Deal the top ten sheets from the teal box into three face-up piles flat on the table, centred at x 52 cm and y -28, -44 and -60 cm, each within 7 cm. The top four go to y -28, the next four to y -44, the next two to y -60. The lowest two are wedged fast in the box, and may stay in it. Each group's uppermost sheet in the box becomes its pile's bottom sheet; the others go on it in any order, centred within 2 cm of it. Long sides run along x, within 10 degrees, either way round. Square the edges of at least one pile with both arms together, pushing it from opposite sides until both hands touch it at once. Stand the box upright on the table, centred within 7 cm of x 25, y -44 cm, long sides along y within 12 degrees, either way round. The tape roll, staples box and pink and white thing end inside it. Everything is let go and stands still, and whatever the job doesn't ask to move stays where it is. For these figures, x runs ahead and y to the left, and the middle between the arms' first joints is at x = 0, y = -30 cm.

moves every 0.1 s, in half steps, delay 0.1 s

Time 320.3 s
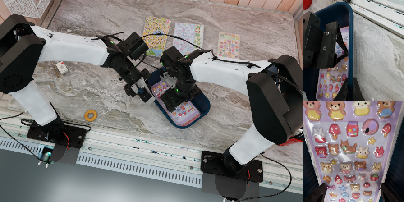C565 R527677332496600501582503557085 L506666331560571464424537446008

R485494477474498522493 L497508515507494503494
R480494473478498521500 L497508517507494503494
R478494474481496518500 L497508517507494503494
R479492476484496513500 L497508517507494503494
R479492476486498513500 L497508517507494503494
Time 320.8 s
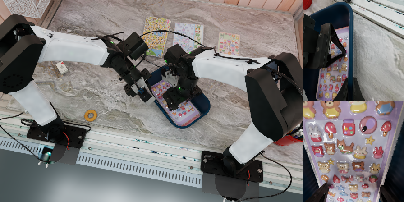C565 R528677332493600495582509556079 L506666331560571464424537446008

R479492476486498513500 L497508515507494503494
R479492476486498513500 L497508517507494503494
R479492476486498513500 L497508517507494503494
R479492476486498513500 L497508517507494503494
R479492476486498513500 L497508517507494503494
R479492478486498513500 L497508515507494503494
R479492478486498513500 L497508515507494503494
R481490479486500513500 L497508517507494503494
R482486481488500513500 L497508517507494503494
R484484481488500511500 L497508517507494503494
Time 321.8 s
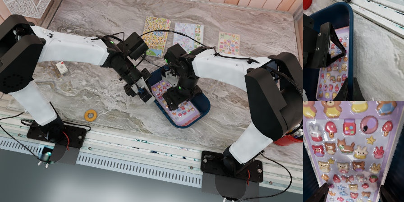C565 R528677332492600494582510556079 L506666331560571464424537446008

R484482481490500510500 L497508517507494503494
R484480481490500510500 L497508517507494503494
R484480483490500510500 L499508516507494503494
R484480483492500510500 L499508516507494503494
R485480485492500510500 L499508516507494503494
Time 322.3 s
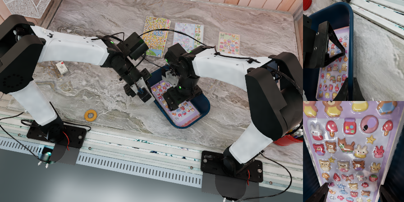C565 R528677331492599493582511556079 L505666331560571463424537446008

R483482485492500510500 L499508516507492503494
R483482485492500510500 L500508518507492503494
R483482485492500510500 L500508518507492503494
R483484485494500509500 L500508518507492503494
R483484487494500511500 L500508518507492503494
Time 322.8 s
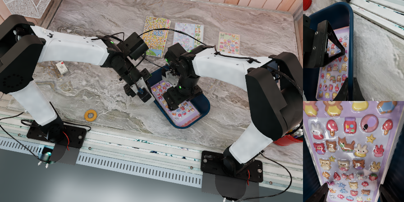C565 R528676331492599492582511556079 L505666331560571463424537446008

R483484487494500511500 L499508516507492503494
R481482488492500512500 L500508518507492503494
R481482488492500512500 L500508518507492503494
R481480486492500512500 L499508516507492503494
R479480486492500512500 L499508516507494503494
R479478486492500512500 L500508518507492503494
R479478486492500512500 L500508518507492503494
R479478486493500514500 L500508518507492503494
R479480486493500514500 L500508518507492503494
R479480486493500514500 L500508518507492503494
R479480488493500514500 L500508518507492503494
R479480488493500514500 L500508518507492503494
R479480488493498514500 L500506518507492503494
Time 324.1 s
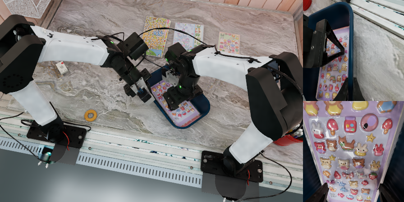C565 R528676331492599492582511556079 L505666331560571463424537447008

R479480488494498511500 L500508518507492503494
R479480488494500511500 L500506518507492503494
R477480488494500511500 L500506518507492503494
R478478490494500511500 L500508518507492503494
R478478492494500511500 L500508518507492503494
R478478492494500511500 L500508518507492503494
R476478493495500513500 L500506518507492503494
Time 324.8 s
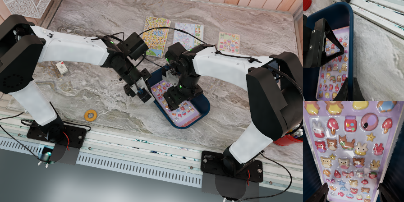C565 R528676330492599491582512556079 L505666331560571463424537447008

R476478495495500513500 L500506518507492503494
R476478495495500513500 L500506518507492503494
R474478495497500513500 L500506518507492503494
R474480495497500513500 L500506518507492503494
R474480495497500513500 L500506518507492503494
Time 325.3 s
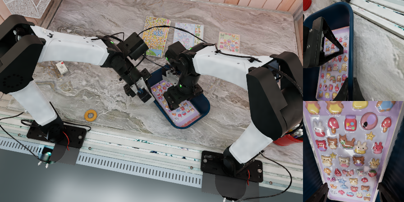C565 R528675330492599490582513556079 L505666331560571463424537447008

R479482498498500511500 L500508518507492503494
R492488510505500505500 L497508517507494503494
R497490517508502500500 L497508515507494503494
R500490520510502500500 L497508515507496503494
R502492520510502498500 L497508515507496503494
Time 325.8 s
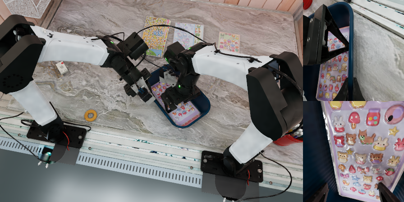C565 R525674327486598484581521555079 L506666331561571464425537446008

R502492520512502498500 L497508515507496503494
R502492522512502498500 L497508515507496503494
R502492522512502498500 L497508515507496503494
R502492522512502498500 L497508515507496503494
R502492522512502498500 L497508515507496503494
R502492522512502498500 L497508515507496503494
R502492522512502498500 L497508515507496503494
R500492520510500498500 L497508515507496503494
R499492516508500500500 L497508515507496503494
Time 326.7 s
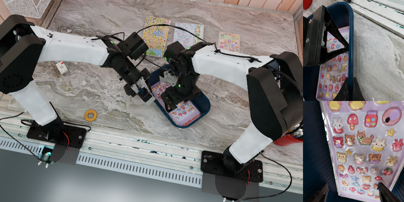C565 R525674328487598486581519556079 L506666332561571464425537446008

R500494510506500501500 L497508515507496503494
R501498506 L497508515507496503494
R501498504 L497508515507496503494
R501498504 L497508515507496503494
R501498504 L497508515507496503494
R501496504 L497508515507496503494
R500498502 L497508515507496503494
R500498502 L497508515507496503494
R500498502 L497508515507496503494
R502492512507500494506 L497508515507496503494
R504486520512500489506 L497508515507496503494
R503488526513500485510 L497508515507496503494
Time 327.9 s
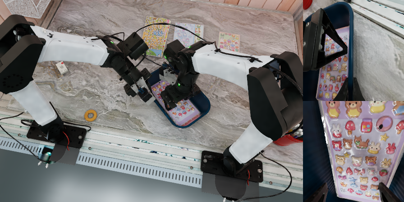C565 R525673330488599488581517557082 L506666332561571464425537446008

R503492524511502483506 L497508515507496503494
R508500519509502482500 L497508515507496503494
R510508510503502485500 L497508515507496503494
R513518505501502485500 L497508515507496503494
R513524505499502486500 L497508515507496503494
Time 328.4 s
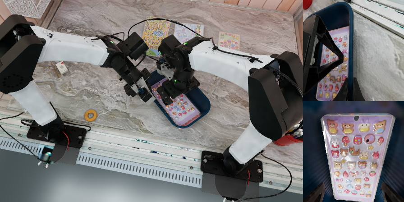C565 R524670335494600498581506558090 L506666332561571464425537446008

R511526506500502488500 L497508515507496503494
R509522504500502490500 L497508515507496503494
R507516503499502494500 L497508515507496503494
R504514501 L497506515507496503494
R504514499 L497508515507496503494
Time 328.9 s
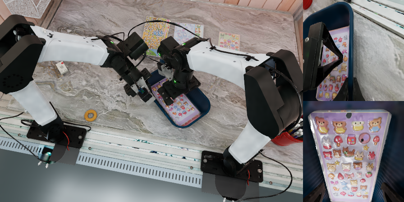C565 R525672335498600498582503557090 L506666332561571464425537446008

R504514499 L497508515507496503494
R504514499 L497508515507496503494
R504514499 L497508515507496503494
R504514499 L497508515507496503494
R504512499 L497508515507496503494
R504508499 L497508515507496503494
R502504500 L497508515507496503494
L497508515507496503494
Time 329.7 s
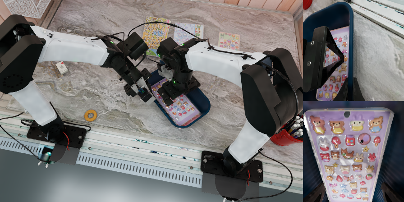C565 R526673335499600497582502557090 L506666332561571464425537446008

L497508515507496503494
R502514498 L497508515507496503494
R500524498500500498500 L497508515507496503494
R499532496 L497508515507496503494
R501534494 L497508515507496503494
R497522486 L497508515507496503494
